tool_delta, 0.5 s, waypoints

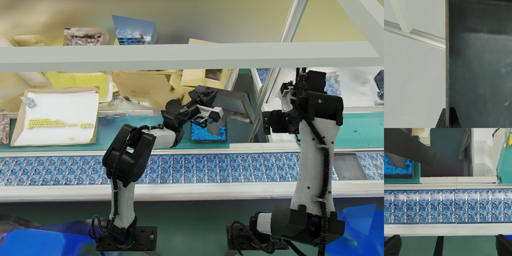R 272 582 409, 1 90 44, 100 -1 0, 94. L 82 615 590, 80 -24 55, 34 94 -8, 2. Camera 866, -1 82 57, 100 1 0

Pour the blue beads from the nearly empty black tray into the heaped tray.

R500500500 L541519483512518537498
